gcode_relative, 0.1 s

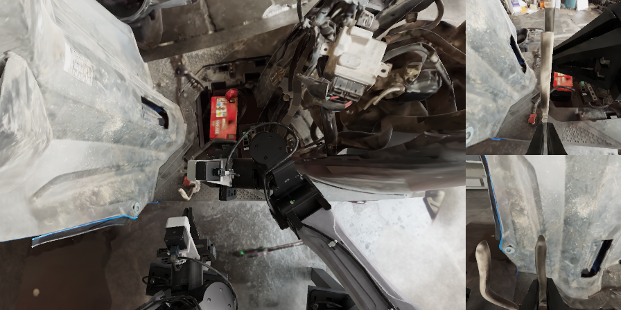R 281 194 234, -5 97 -23, 99 8 9, 9. L 195 190 211, 90 20 -38, 20 -98 -2, 5. Camera 236 71 785, 16 8 -98, 12 -99 -6

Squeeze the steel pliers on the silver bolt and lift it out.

T1 G91 G1 X-0.4 Y-0.1 Z0.1 A0.0 B0.0 C0.0 S0.0
T2 G91 G1 X-0.1 Y-0.3 Z0.3 A0.0 B0.0 C0.0 S5.9
